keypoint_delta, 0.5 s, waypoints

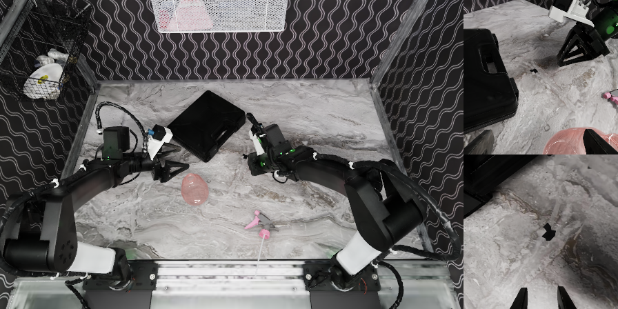R 55 793 438, -37 82 44, 91 22 36, 25. L -168 719 414, 87 37 32, 42 -24 -88, 77. Camera 852, -2 86 51, 100 2 0

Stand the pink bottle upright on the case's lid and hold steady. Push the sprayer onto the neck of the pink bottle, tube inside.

R500485445530531466555532439 L493484449507469457533420507
